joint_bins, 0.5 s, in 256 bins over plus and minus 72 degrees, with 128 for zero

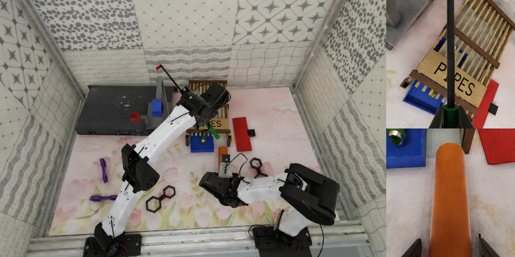R joints 59 89 32 -8 43 55, 242 -122 26, 73 -9 -68, -10 -99 1, 61. L joints -48 135 146 -75 -26 -75, 419 -39 204, 58 0 -82, 45 -83 32, 17. Camera -138 5 928, 57 -1 -82, -5 -100 -2

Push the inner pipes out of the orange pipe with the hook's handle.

128 128 128 128 128 128 158 128 128 128 128 128 128 0
